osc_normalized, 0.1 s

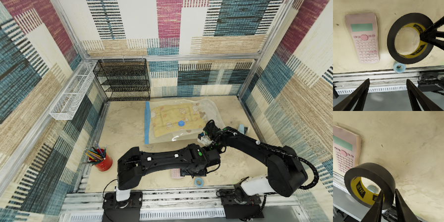R 191 -155 69, -7 24 -97, 36 -90 -25, 23. L 100 -56 117, 10 -5 -99, -5 -100 5, 74. Camera -122 65 874, 64 0 -77, -3 -100 -2

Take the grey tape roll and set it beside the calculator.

[-0.016, -0.027, -0.037, -0.005, -0.002, -0.036, 0.62, -0.051, -0.044, -0.005, 0.011, 0.016, -0.078, -0.61]
